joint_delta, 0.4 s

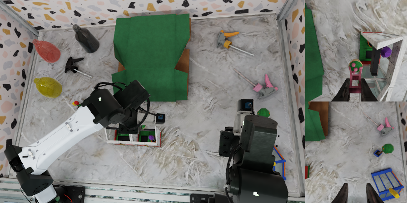R joints -9 57 67 -68 -3 -5, 232 -331 226, 53 -3 -85, -5 -100 0, 30. L joints -48 122 114 -77 5 42, 271 -29 125, -1 -12 -99, -100 1 1, 17. Camera 146 -210 844, 27 18 -95, 4 -98 -17

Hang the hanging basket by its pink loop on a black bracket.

R500500500500500500499 L480472466513495489483
